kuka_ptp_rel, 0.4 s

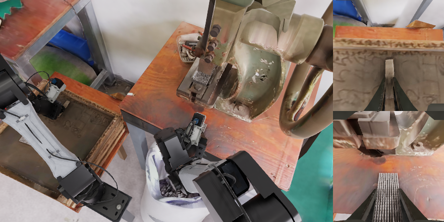R joints 57 109 39 23 46 37, 304 31 13, 86 1 -52, 2 -100 1, 45. L joints 69 134 69 -13 27 64, 214 570 -112, 48 0 -88, 4 -100 1, 16. Camera -19 -27 726, 43 22 -87, 45 -89 0

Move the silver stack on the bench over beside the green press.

R: GRIP(35.3)
L: PTP_REL {A1 -0.05, A2 0.00, A3 -0.10, A4 0.10, A5 0.03, A6 -0.03}
L: GRIP(0.8)
